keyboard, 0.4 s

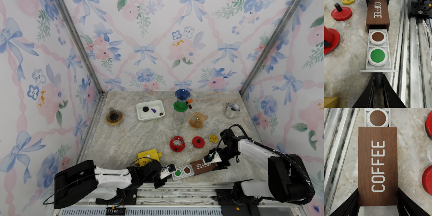R 290 855 282, -43 89 -11, -26 0 97, 66. L 41 857 216, 71 68 19, 26 0 -97, 16. Camera 879, 1 78 63, 100 -1 0

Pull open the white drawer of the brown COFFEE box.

R> x41 L> x16
